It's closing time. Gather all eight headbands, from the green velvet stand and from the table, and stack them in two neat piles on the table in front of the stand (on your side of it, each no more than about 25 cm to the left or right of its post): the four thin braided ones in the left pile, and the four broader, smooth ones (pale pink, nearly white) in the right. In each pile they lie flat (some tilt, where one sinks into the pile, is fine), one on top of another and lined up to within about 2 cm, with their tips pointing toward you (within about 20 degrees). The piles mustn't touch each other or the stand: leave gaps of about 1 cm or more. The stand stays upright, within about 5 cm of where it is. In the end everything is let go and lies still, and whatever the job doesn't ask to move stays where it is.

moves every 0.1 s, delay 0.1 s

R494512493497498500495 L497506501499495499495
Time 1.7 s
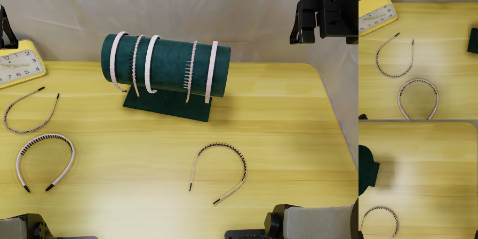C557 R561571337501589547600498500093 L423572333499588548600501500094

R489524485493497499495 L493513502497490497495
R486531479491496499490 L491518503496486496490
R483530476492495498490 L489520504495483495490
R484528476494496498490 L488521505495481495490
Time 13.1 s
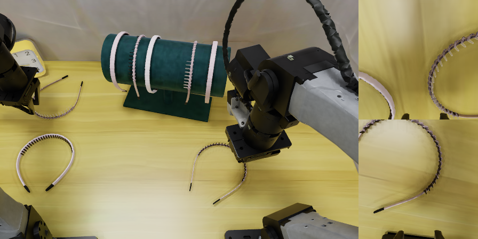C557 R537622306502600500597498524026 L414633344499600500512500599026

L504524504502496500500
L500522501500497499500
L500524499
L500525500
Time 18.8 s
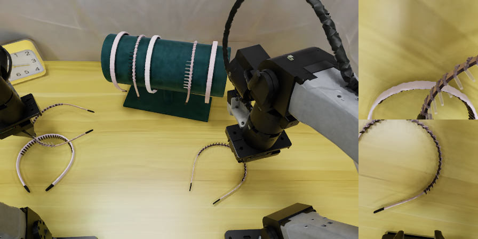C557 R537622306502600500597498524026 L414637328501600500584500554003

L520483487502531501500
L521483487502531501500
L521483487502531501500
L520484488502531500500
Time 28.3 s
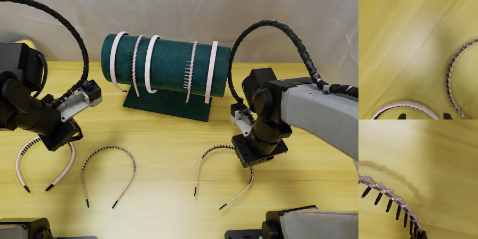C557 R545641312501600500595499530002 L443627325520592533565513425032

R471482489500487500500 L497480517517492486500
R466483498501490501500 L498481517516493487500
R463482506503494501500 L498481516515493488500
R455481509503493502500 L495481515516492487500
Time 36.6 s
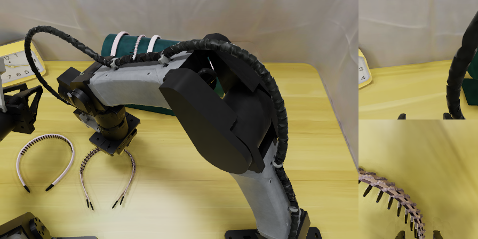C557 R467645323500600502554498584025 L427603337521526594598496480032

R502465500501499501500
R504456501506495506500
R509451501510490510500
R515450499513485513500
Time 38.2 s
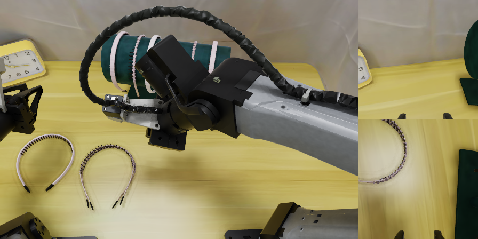C557 R488611319456584532512470595026 L427603337521526594598496480032

R504467499516480514500 L530499501
R502470498514481513500 L542499501
R499477498511485511500 L526502500499497499500
R501477497511486511500 L520506502498493498500
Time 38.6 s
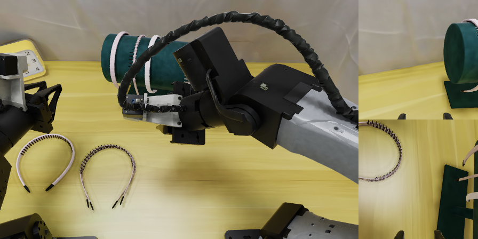C557 R492604319443575534502459591026 L439602337527524593596498472032

R502475497512486511500 L520506503498491498500
R504473497513486512500 L530505503498493498500
R502474497512487511500 L519501503500492499500
R500477496511487510500 L509498505501490499500
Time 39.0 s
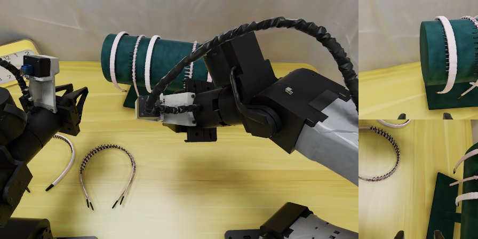C557 R495600318435568534497453588026 L452603336530526592595497470032

R499480496509488509500 L506496506502490499500
R500481496509489509500 L509495506503492499500
R500481496509490508500 L509493505503494499500
R500482496508491507500 L505490506504494499500
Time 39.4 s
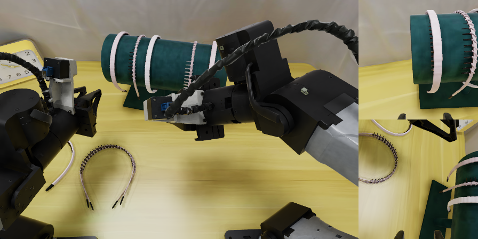C557 R496597318429563532492448585026 L457605336526529592596497474032

R499483496507493507500 L504488506505494498500
R499485497507494506500 L505487506505495498500
R500485497506494506500 L506485506505496498500
R501486497506494506500 L505485505505496498500
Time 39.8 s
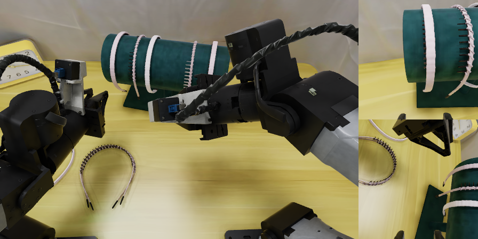C557 R497595317426560531490445583026 L460607337523531592597497476032

R501487497506495506500 L506483505506497497500
R500488496505495505500 L504481506506497497500
R499489496505496505500 L501482506506497497500
R498490497504496504500 L500482506506497497500
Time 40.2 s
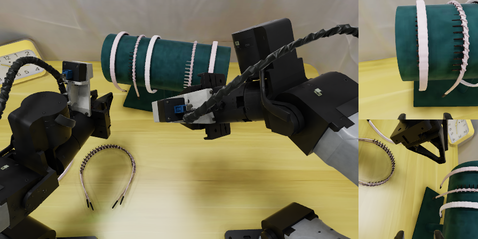C557 R497594317424558531489443581026 L462608336523531592597498477032

R499490498504497504500 L500482505506498497500
R499490498504497504500 L501483505505499497500
R499491499503498503500 L501484505505499498500
R498494499503499502500 L501486504504499498500
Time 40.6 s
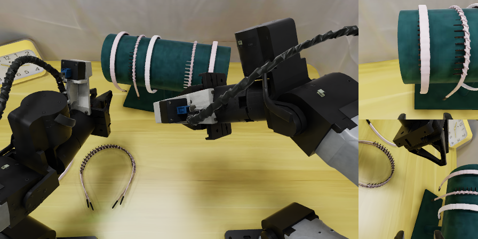C557 R497593317423556530489441580026 L462606337522530593598497478032

R499497500 L500491503503499499500
R499498501 L500496501
hold
hold
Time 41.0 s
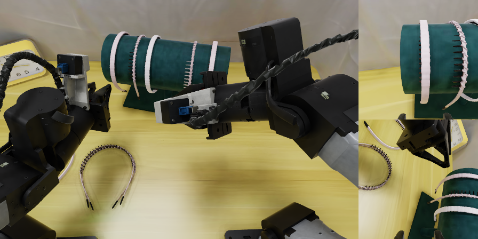C557 R497591317421554531489439579026 L462603338521526594598496479032

hold
hold
L504505511
L507509520500501501500
L506507520
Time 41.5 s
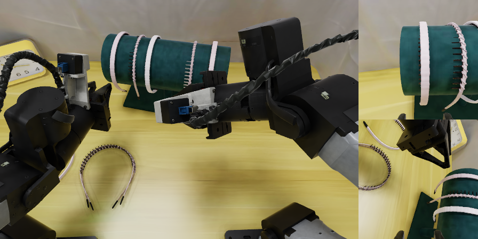C557 R497591317421553531489439578026 L462604339521526594598497479032

L506505519
L504495518505501500500
L505493517505502500500
L504496516503502500500
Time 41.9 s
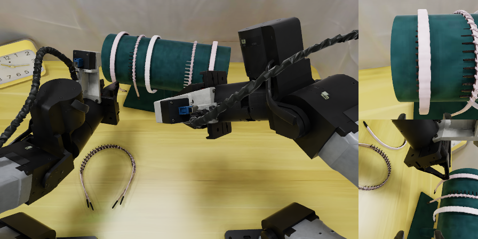C557 R497591317421553531489439578026 L464609345520529594598498480032

L503496513503502500500
L503498512503502500500
L502499508
L501500507
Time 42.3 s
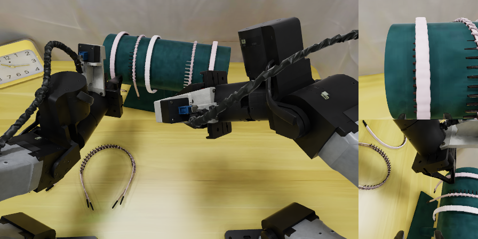C557 R497591317422554532490439578026 L465608350520528594598498479032

L501499508
L502500509
L502501510
L501501506
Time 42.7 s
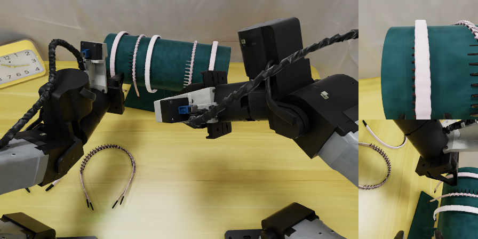C557 R497591317422554532490439579026 L466608352520527594598498479032

L500501504
hold
hold
hold
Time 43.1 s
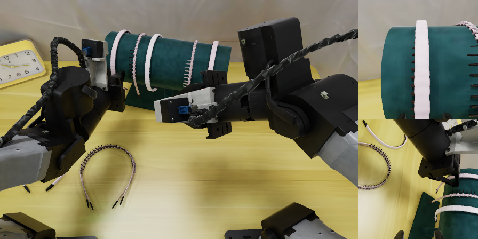C557 R497591317422554532490439579026 L466608353520526594598498480032

hold
hold
hold
hold
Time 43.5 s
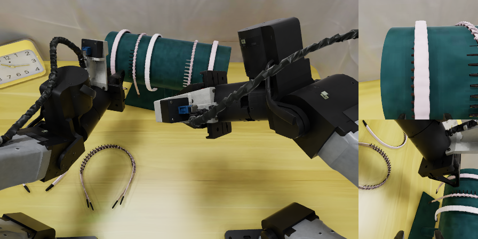C557 R497591317422554532490439579026 L466608353521526594598498478032

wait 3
L500502499
L500502499
L500501499499500500495
L500501499499500500495
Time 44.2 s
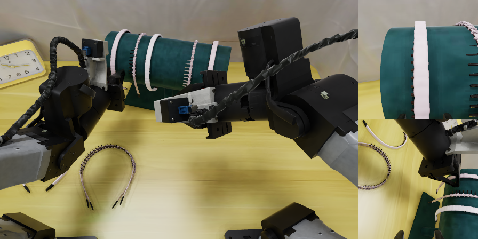C557 R497591317422554532490439579026 L466608353522526594597498478031

L500501499499499500490
L499501499499499500490
L499501500499499500490
L498501500499499500490
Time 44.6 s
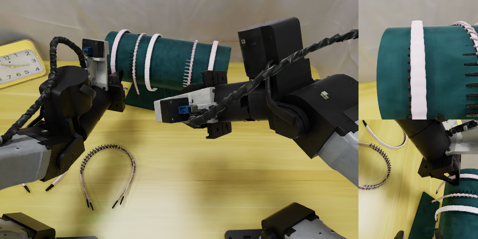C557 R497591317422554532490439579026 L467608353523526594597498477018

L499501500499499500492
L499500500500499500494
L498498499500499500495
L496497498500499500495
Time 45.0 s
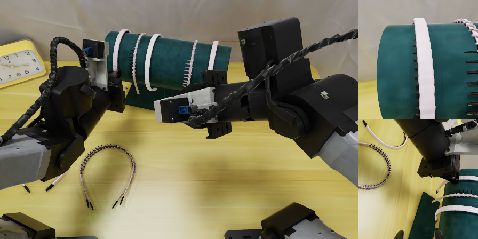C557 R497591317422554532490439579026 L467609353522527594597498477008

L481497500500499500495
L468498504500500500495
L471499504501501500495
L474502502500504500505
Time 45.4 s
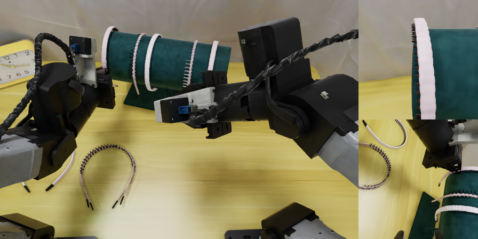C557 R497591317422554532490439579026 L458608355517527595599498483006

L477504500500507501500
L480504499500506501500
L483503485497508499500
L489503472494511497500
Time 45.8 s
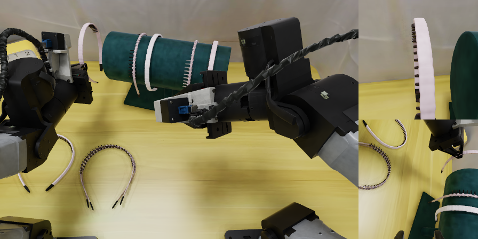C557 R497591317422554532490439579026 L447608357515527595599498485007

L491503469494510497500
L494508463491510496500
L500517457486512496500
L498519451484512495500
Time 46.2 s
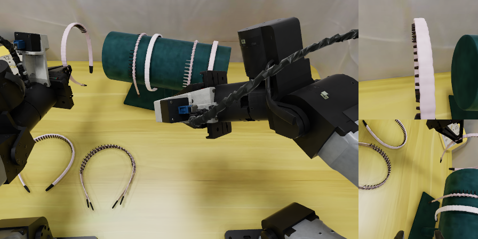C557 R497591317422554532490439579026 L442603351519526595598495482007

L502519460486511495500
L509519459485512494500
L512515456484512493500
L510507451485512493500
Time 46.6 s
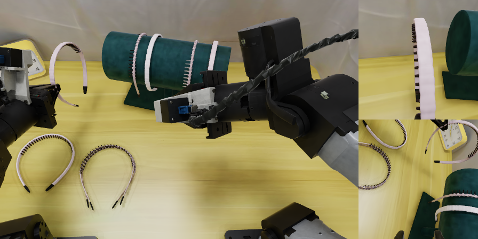C557 R497591317422554532490439579026 L437606337525537589597488478007

L516498450487512492500
L524501450486513491500
L531504448485514490500
L533505448484513489500
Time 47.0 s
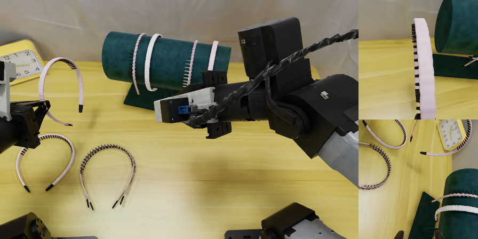C557 R497591317422554532490439579026 L438602324530544585595483475007

L535501448485512489500
L537499449486512489500
L531500460489510490500
L534499463488510490500
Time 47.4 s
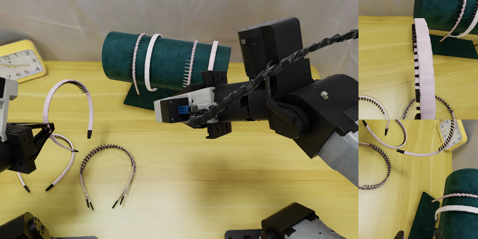C557 R497591317422554532490439579026 L444601311538553576593475472007

L539497464488510489500
L537493467489509490500
L539494479487507489500
L537496492484504488500
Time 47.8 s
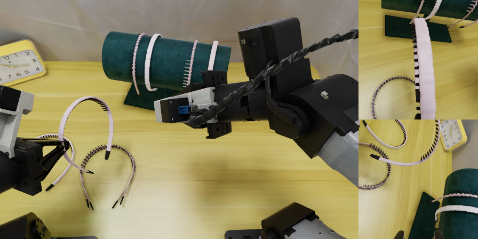C557 R497591317422554532490439579026 L453599302548556567588468465007

L530497501486501490500
L516495519489490492500
L509495528492487494500
L512494527495491495500
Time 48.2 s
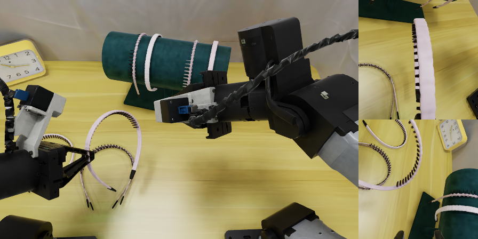C557 R497591317422554532490439579026 L465599297560562551580454462007

L513492523498494495500
L512490519500496495500
L511489516501498495500
L510490514501499496500
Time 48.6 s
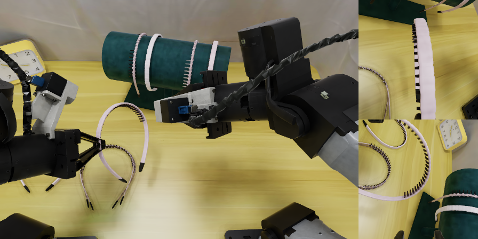C557 R497591317422554532490439579026 L468599302559564549581450469007

L511491512501500496500
L511492510501501496500
L511493510501501496500
L509493508501501497500
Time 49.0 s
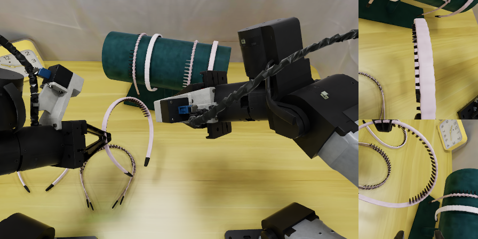C557 R497591317422554532490439579026 L471598305559564548580448471007

L507492506502501497500
L505492504502501498500
L504493503503501498500
L504494503502501498500
